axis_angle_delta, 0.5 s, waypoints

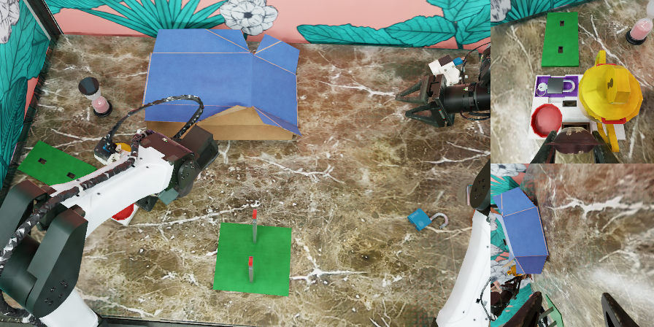R 518 -301 79, 22 76 -61, -17 -59 -79, 56. L 304 270 91, 26 65 -71, 92 -39 -2, 35. Camera -3 3 873, 41 5 -91, 6 -100 -2

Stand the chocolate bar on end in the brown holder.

right position: 0.0 0.0 0.0; rotation: 0.61 0.72 -0.34 0.1; gripper: 5.6
left position: -0.4 -0.2 -1.9; rotation: 0.98 -0.18 -0.08 0.9; gripper: 2.0
